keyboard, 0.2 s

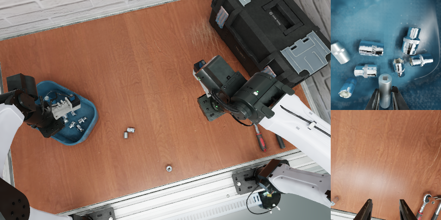R 132 603 151, -11 97 21, 87 -1 50, 40. L -366 733 104, 0 100 -5, 62 -4 -78, 15. Camera 768, 0 98 21, 100 0 0

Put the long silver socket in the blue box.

L> x15
